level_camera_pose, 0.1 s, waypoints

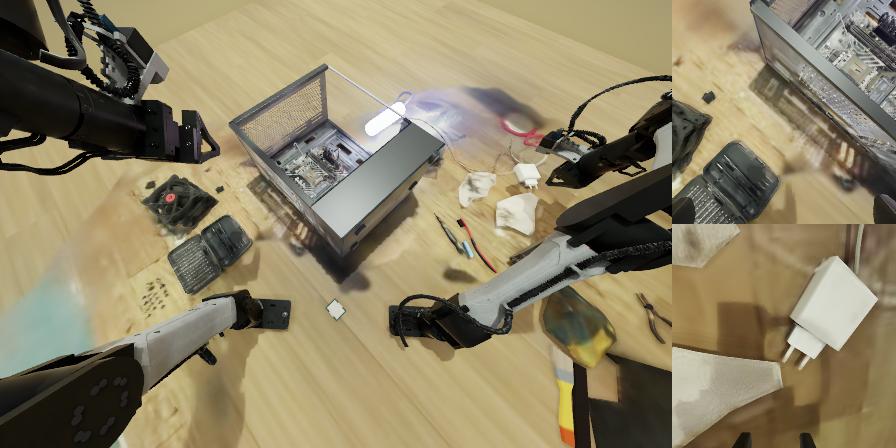R 610 462 302, 17 97 20, 80 -25 54, 26. L -254 245 227, 4 88 47, 100 -1 -7, 94. Camera 561, -2 94 35, 100 2 0
R653615325517597520580475554026 L436561307504588547600499493094

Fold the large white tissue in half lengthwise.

R658621325518597517577476559026
